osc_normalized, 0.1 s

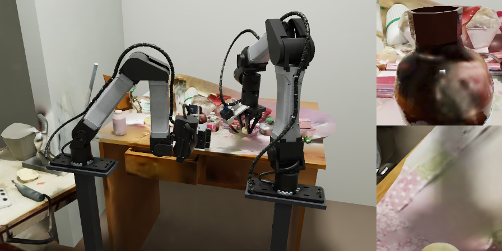R 262 -174 69, -1 3 -100, 66 75 2, 28. L 250 1 53, 100 1 -5, 0 -100 -5, 84. Camera -869 -266 549, 89 24 -39, 26 -97 0

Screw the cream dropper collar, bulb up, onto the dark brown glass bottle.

[0.015, 0.062, 0.061, 0.019, 0.002, -0.011, 1.00, 0.010, 0.001, -0.004, 0.000, 0.000, 0.000, -0.81]
